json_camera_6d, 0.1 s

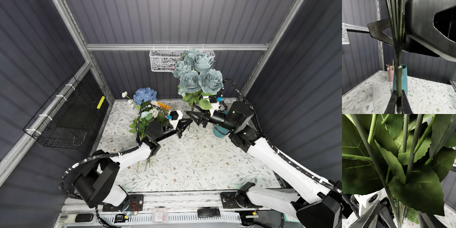R 91 -25 548, -88 -37 29, 47 -67 57, 55. L 95 34 614, 91 -41 12, 39 71 -59, 7. Camera 790, 0 -63 -78
{"right": {"position": [0.091, -0.025, 0.548], "rotation": [0.012, -0.638, -0.770, 0.474, -0.675, 0.566], "gripper": 0.055}, "left": {"position": [0.095, 0.034, 0.614], "rotation": [-0.154, -0.580, -0.800, 0.393, 0.707, -0.588], "gripper": 0.007}}

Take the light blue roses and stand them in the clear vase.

{"right": {"position": [0.094, -0.026, 0.544], "rotation": [0.020, -0.628, -0.778, 0.480, -0.676, 0.559], "gripper": 0.054}, "left": {"position": [0.095, 0.034, 0.614], "rotation": [-0.155, -0.581, -0.799, 0.392, 0.706, -0.590], "gripper": 0.000}}
